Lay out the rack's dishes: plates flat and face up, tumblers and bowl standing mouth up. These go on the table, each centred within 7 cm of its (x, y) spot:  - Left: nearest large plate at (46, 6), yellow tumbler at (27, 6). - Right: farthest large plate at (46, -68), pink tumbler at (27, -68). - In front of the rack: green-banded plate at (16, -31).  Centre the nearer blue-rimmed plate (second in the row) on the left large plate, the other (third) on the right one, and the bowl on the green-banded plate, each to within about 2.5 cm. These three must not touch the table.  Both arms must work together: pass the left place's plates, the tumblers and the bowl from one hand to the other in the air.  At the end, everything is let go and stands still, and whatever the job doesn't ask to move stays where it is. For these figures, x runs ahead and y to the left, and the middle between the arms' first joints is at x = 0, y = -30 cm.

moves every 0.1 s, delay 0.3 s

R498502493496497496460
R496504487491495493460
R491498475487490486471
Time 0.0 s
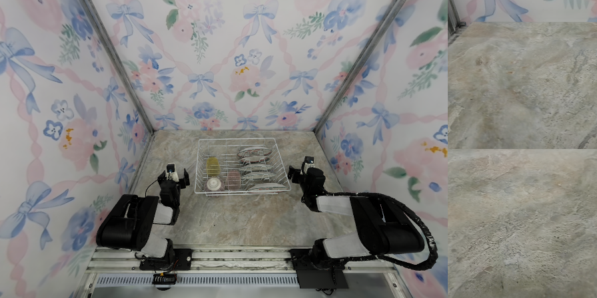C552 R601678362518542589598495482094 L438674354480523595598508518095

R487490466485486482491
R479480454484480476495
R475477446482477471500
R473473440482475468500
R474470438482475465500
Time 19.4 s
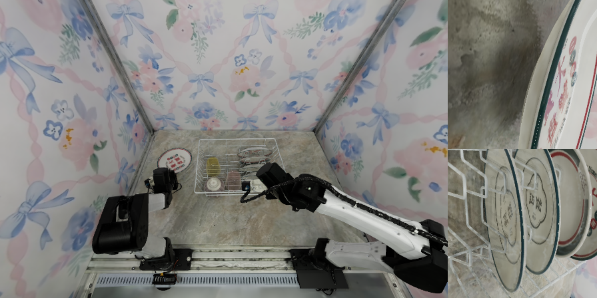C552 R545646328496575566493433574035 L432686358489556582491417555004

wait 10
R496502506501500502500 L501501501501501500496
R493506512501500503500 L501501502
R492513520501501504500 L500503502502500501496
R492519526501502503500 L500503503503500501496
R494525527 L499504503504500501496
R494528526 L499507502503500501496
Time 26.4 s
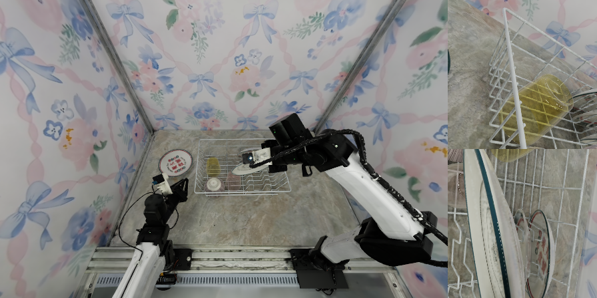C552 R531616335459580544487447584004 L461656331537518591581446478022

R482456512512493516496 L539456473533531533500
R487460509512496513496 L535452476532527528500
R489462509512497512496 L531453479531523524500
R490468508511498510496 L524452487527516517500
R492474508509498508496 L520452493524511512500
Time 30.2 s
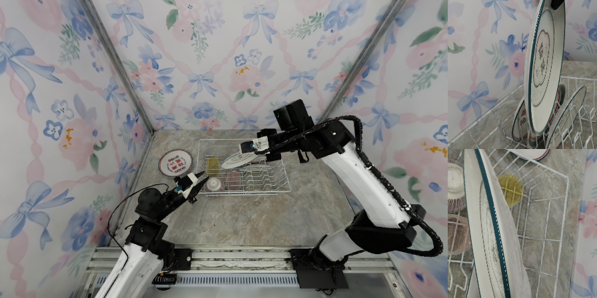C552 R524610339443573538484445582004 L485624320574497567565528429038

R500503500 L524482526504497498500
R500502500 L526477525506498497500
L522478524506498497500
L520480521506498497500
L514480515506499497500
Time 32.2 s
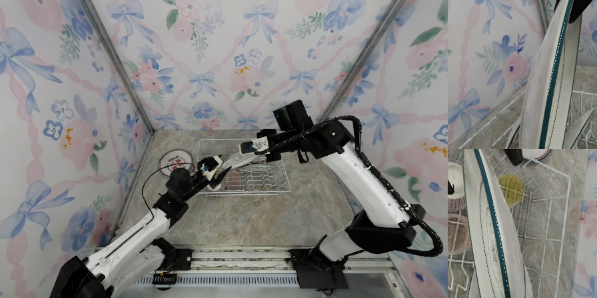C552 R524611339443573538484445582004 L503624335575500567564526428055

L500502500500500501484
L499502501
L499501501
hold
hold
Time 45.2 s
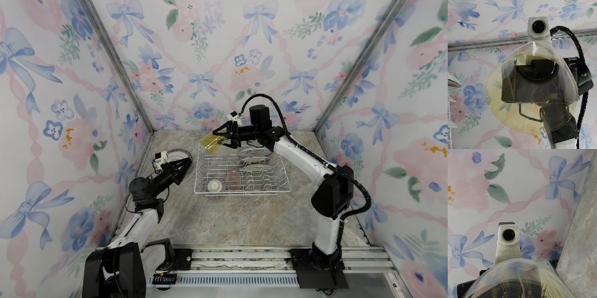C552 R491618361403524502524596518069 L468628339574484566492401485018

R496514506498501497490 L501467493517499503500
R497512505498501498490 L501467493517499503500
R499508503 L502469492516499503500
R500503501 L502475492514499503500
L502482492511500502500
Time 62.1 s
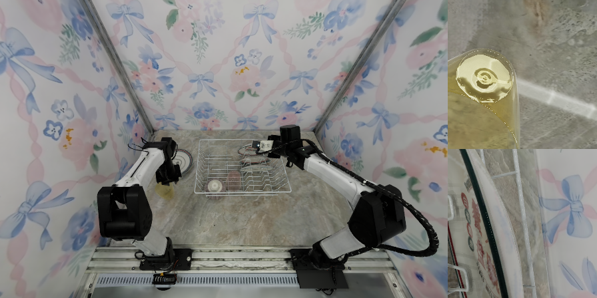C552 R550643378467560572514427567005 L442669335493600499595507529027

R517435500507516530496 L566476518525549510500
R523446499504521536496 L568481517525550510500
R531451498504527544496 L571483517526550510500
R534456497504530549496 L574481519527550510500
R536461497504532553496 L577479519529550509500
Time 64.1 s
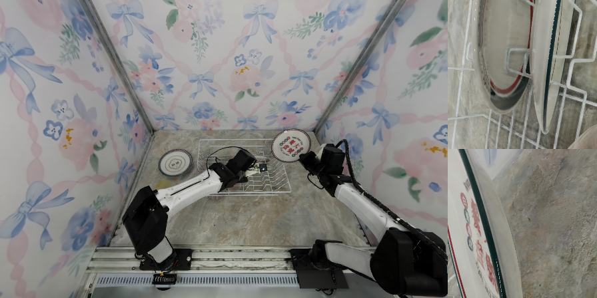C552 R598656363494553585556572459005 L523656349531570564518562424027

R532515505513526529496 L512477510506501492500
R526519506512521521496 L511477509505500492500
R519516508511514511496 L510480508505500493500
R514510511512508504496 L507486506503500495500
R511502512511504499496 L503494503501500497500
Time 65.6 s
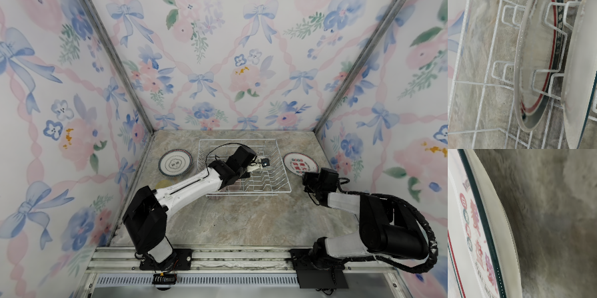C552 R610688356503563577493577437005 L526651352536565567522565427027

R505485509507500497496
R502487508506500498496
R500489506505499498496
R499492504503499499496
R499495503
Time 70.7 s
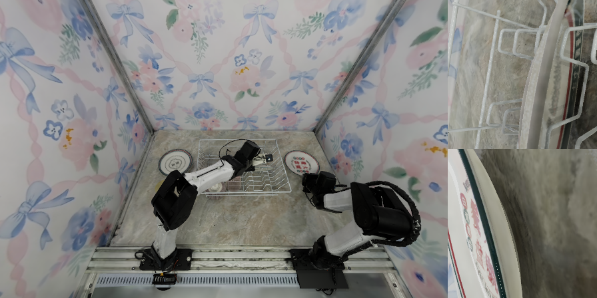C552 R612691359507555583495583445005 L536662368539564567518566427027

R502496502
R502495503
R501495503
R499495496500500499500 L499490501
R498495489498500500500 L498480501501500500496
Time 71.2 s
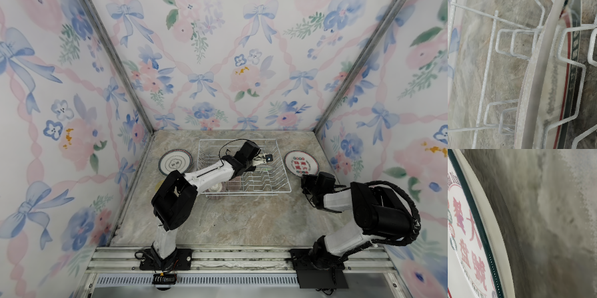C552 R612694357506559580494581441021 L536663367539564566519565426005

R498488477497499499500 L498459501503500499496
R497482469497498499500 L498438502505500498496
R493476469498492492500 L498425502505500497496
R491476471499487485500 L499416502506500496496
R484480474499478475500 L501415504506499494496
R479482476499472469500 L502417505506499492496
R474482481500466462500 L502414493502496484496
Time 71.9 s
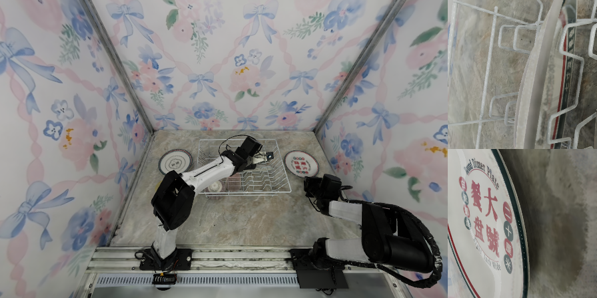C552 R610684349505558582501582442021 L535656367536569562515562423005

R470481484501462458500 L501414481497493477496
R468483486501461456500 L499415461488489468496
R468484487502461456500 L496407447483485460496
R468482488503460456500 L494411436479481456496
R468477491505460456500 L494419431477479454496
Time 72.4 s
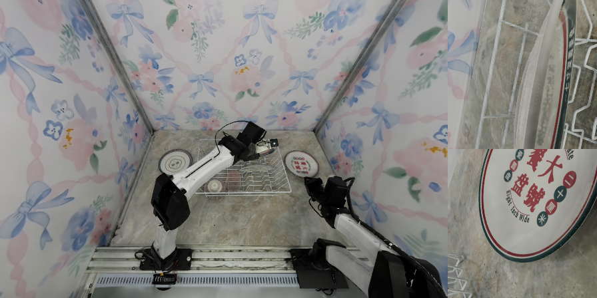C552 R601674342497553585555571457021 L535639364539571559526553420005

R468472493507459456500 L493439432475476453496
R468471494509459456500 L492466432471476456496
R470473492509459456500 L493494432466475459496
R470474491509459456500 L493502437465473459496
R471473491509459457500 L491503443467470459496
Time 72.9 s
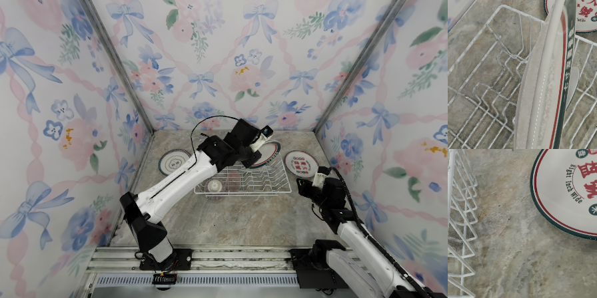C552 R588667338483554582595531499021 L529623339553568551563509423005

R471473491509459458500 L491499447469469458496
R472474490510459458500 L494498451470469457496
R473477490509459458500 L496501453470469457496
R474479491509460459500 L497506457470470458496
R476479493510462460500 L498509459470470459496
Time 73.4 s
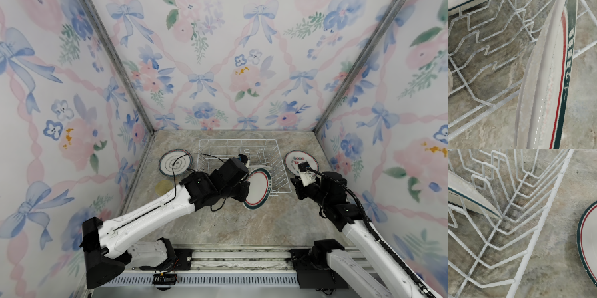C552 R577657335470558576585480549021 L520643311557574537581458459005

R478481497510465464500 L500511466473474461496
R479482500511469467500 L503511472476476462496
R480485506510475473500 L506511485483481468496
R480486510510479478500 L509511494488486473496
R482491516509486486500 L512507506495491480496
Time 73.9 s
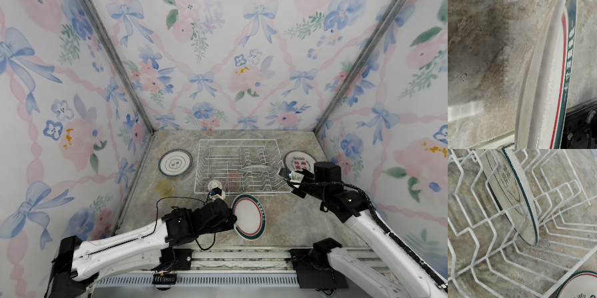C552 R566649333463566566535444575021 L511665289566570528571430509005

R481494521509491491500 L515504511501496485496
R485498519506496496500 L515497511503499489496
R488496517506498500500 L513494511504499492496
R493490514506500502500 L512488509504500492496
R495486511506501503500 L511487507504501493496
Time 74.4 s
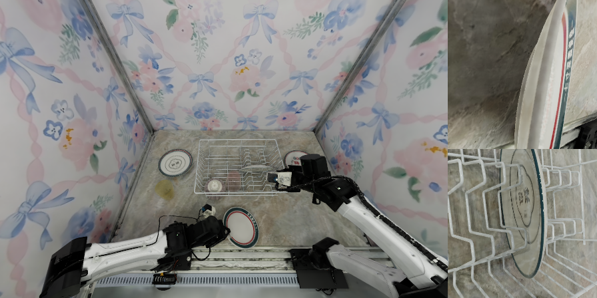C552 R558652337464571560507437578021 L507683286567570526565429527005

R496488508505501502500 L510486506504501494496
R496488507505501502500 L509486505504501494496
R496488507505501502500 L509486504504501494496
R496488507505501502500 L509486504504501494496
R497490506504501502500 L509486504504501494496
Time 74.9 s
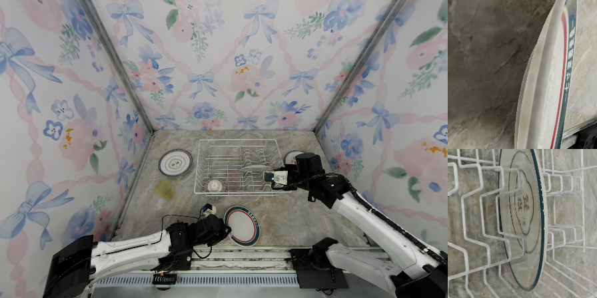C552 R557652339464570561506436577021 L508683287567569526563428528005

R498491505503501502500 L509487504504500494496
R499494503 L508488504503500495496
R499497501 L506490503502500496496
L504493502502500497496
L502494501
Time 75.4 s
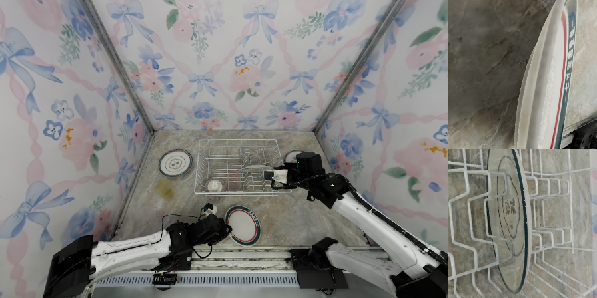C552 R556649340463567564508433574021 L509681288569567527562425526005

L502495501
L501497501
hold
hold
hold
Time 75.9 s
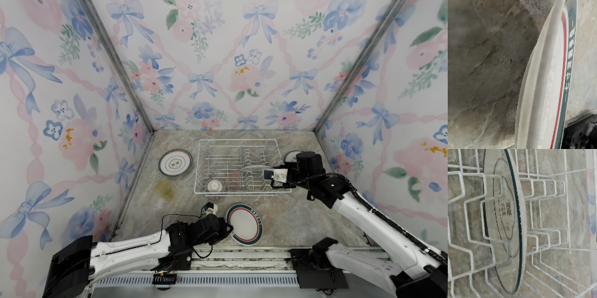C552 R556649340463567565508433574021 L510680288571565528560424524005

R498502506501501500521 L501499502
R495503512502502501521 L502499502501500499496
R491509519502503501511 L503502503501500498496
R488514523501504501500 L504505503
R487518524501503501500 L502511503
R487519523 L500518502
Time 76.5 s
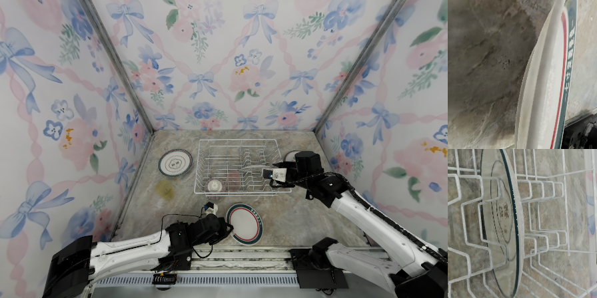C552 R555650343463566565509433573041 L511679288572563528559423524005

R489517521501502501500 L497521501
R491517518 L497521500
R494515512500501500500 L496518499498501501496
R497512508500500499500 L496515498498501502496
R498507504 L497511498
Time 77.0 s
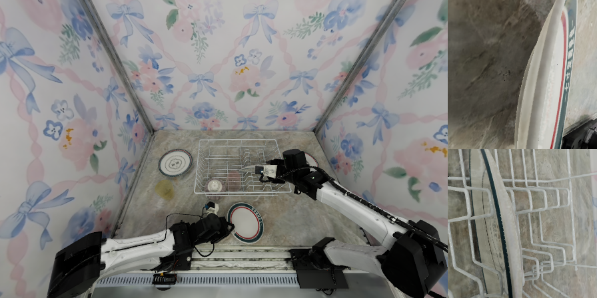C552 R550659351465567565511434574041 L511684290571563530559423524005

R499505501 L498509496
R500504500 L497509496
R500504500 L496509496
R501504500 L496509495498501502496
R501504500 L496509495498501502496
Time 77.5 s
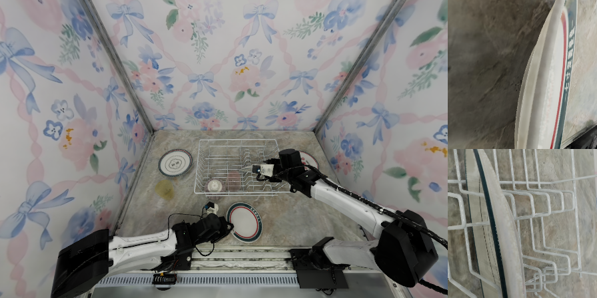C552 R549660353465567565511434574041 L511685291571563531558422524005

R501504500 L496508496498501502496
R501505499 L496508496498501502496
R501504499 L497507496498501502496
R501503499 L497507497498501502496
R501503499 L496507497498501503496
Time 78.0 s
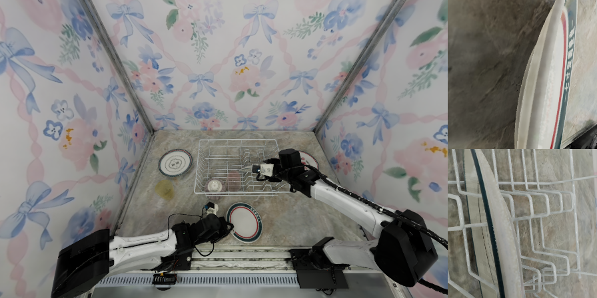C552 R549661353465567565511434574041 L511686291572563531558422524005

R501504499 L496506497498501503496
R501503499 L496507497498500503496
R501503499 L496506497498500503496
R501502498 L496506497499500503496
R501502499 L496506498499500503496
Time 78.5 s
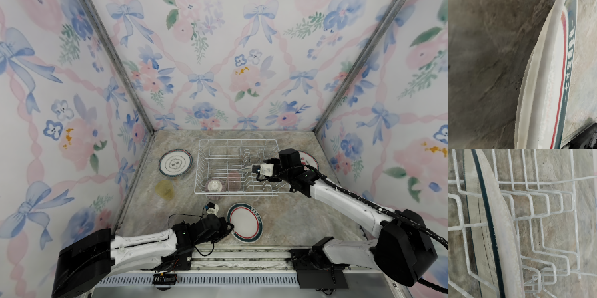C552 R549661353465567565510433574041 L511686291572562530558422524005

L496506498499500503496
L495506499499500503496
L496506498499500503496
L496506498499500503496
L496506498
L495506499
L496506499
L496506498
L496506499
R500500500499500500460 L496505499499500502540
R500500500499500500460 L496505499499500502540
R500500500499500500481 L500500500500500500532
R500502498 L510487505503500494507
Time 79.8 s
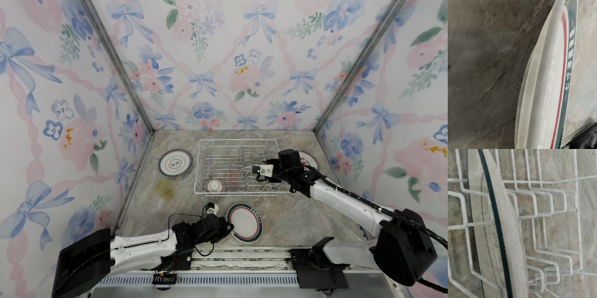C552 R549661353465567565510434574019 L510687290571564529560424525018

R500502497 L512484506503500493500
R500502497 L512484506503500493500
R500502498 L511485505503500494500
R500502498 L509487505503500495500
R499490498499500501496 L510490505502499495500
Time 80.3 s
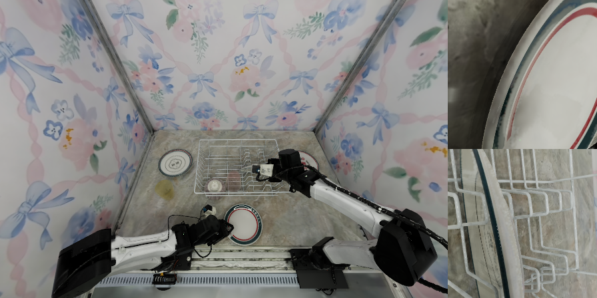C552 R549661353465567566511433573005 L508690289568568527563427526049

R499479499500500502496 L513490506503500494500
R499459500502500502496 L512494506502500496500
R498440502505499504496 L511497505501500497500
R498428503507499505496 L506497503501500498500
R498422503509500506496 L500497501500499499500
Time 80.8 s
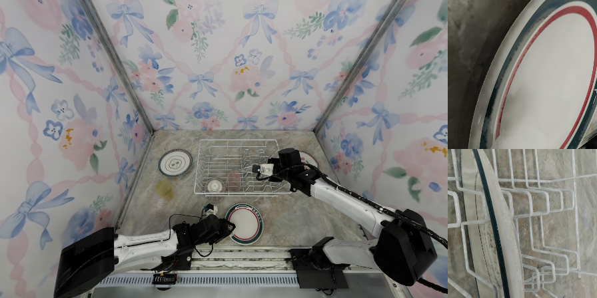C552 R549660352467570563510436576005 L510690290570566528561425525049

R496423505510500507496 L496496499
R496426508510501507496 L494494498
R499427510511506515496 L491496496499499501500
R502428512510511523496 L489499495498499503500
R509444515507519531496 L483504493497500506500
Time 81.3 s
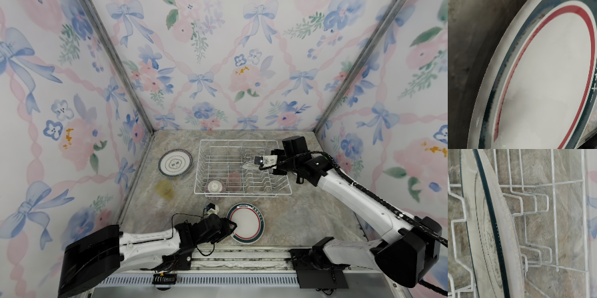C552 R549642352466572561509438578005 L511688290571565528560424524049

R513452516506524537496 L480506491497500507500
R518454516506528544496 L474501491499502511500
R522455517507531549496 L467500490500505515500
R525457520508533551496 L466486500506509523500
R526456522510534552496 L467476509511513530500
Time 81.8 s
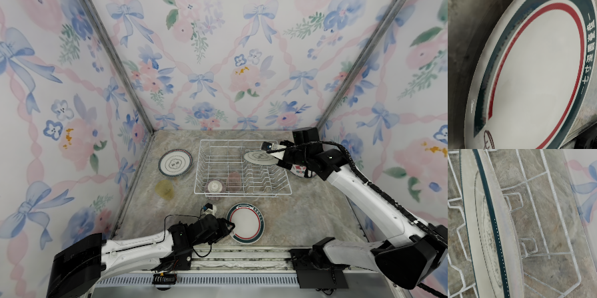C552 R555635354465568565542450575005 L508685289571564528560424523049

R527457522511534552496 L476463525516517538500
R528457522512534552496 L481458536518520544500
R530458522513534552496 L486462547518521548500
R532458521514533552496 L487464552518521548500
R534459521515533551496 L488471549516519544500
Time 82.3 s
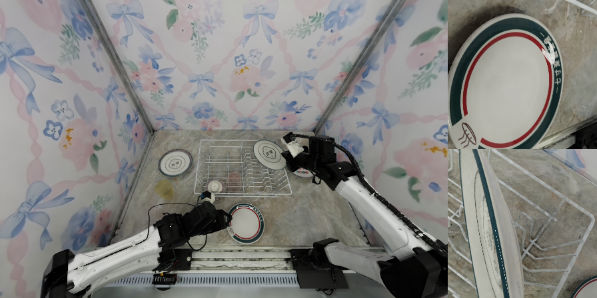C552 R569640356469560574589491545005 L505663298559573534578437502049

R535459521517533550496 L489475547515518540500
R535462521518533549496 L490487541511514535500
R536464521518534548496 L492495538509511530500
R539467522519534547496 L491511528504507523500
R541470523519535545496 L490522522501504517500
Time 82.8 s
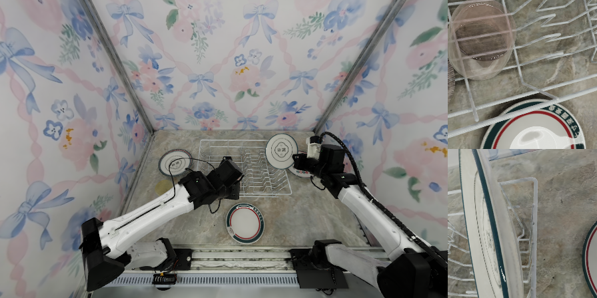C552 R584648358479554581591542495005 L511646322534584543593477473049

R544475523520536544496 L486531513498501514500
R544482523519536543496 L487533510497499511500
R543487522520534539496 L488528505497498509500
R544492521519533535496 L486526501497498508500
R538501519517528528496 L486520498497498508500
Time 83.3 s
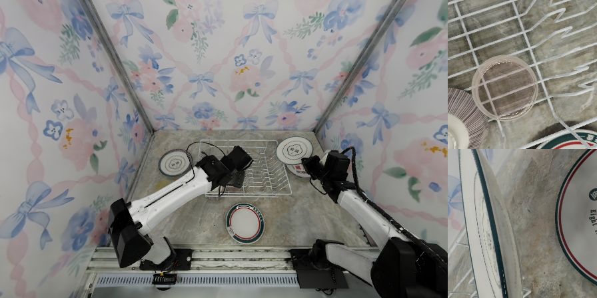C552 R599657360492551586545578457005 L512650332523587544594492465049

R532504519517523521496 L486516497497498507500
R522501518517515511496 L487514497497498507500
R515499518517509503496 L487514497497498507500
R509492516516504498496 L488514497497498507500
R507488515514502495496 L488513497498498506500
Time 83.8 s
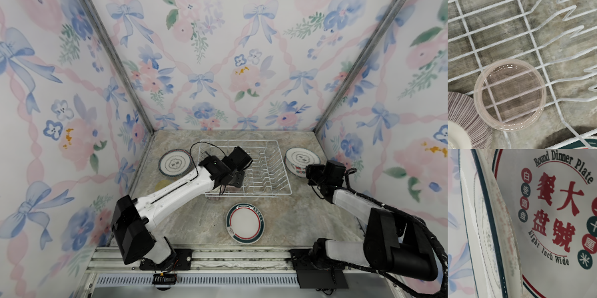C552 R610678359503559580496580441005 L512653334522587544594494466049

R507480515514502495496 L488512496498498506500
R506478514513502495496 L489510496498498505500
R507478513513502495496 L493505497498499503500
R507477512513502495496 L496502498
R508477512512502495496 L498501499
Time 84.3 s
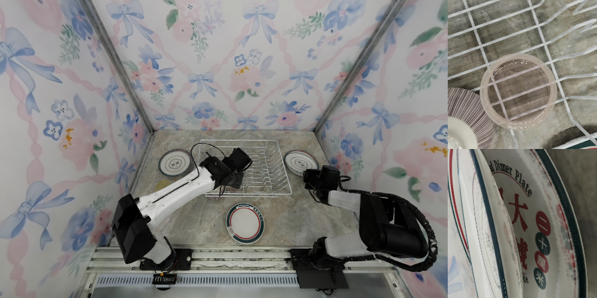C552 R611685359503560580492580441005 L510655333518589543594497467049

R507477512512502495496
R507477512512502495496
R506477512512501495496
R505476513512500496496
R504476514511500497496
